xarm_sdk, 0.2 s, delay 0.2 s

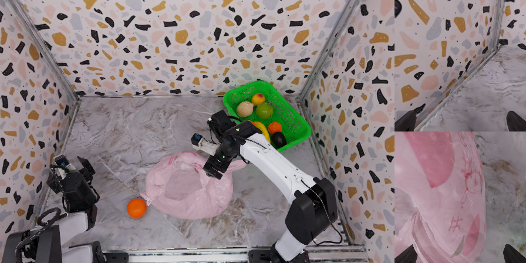R 293 -93 165, 11 23 -97, 87 -50 -2, 91. L 302 441 137, 74 64 -19, 64 -76 -9, 94. Camera -82 -14 924, 56 -2 -83, -2 -100 1
right.set_servo_cartesian([292.9, -93.5, 165.2, -178.7, -14.6, 59.8])
right.set_gripper_position(825)
left.set_servo_cartesian([301.5, 440.5, 137.0, -154.6, -78.1, 15.0])
left.set_gripper_position(850)

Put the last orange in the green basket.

right.set_servo_cartesian([234.3, 31.4, 149.1, -181.7, -20.9, 71.1])
right.set_gripper_position(847)
left.set_servo_cartesian([301.7, 446.1, 142.3, -154.6, -78.2, 16.3])
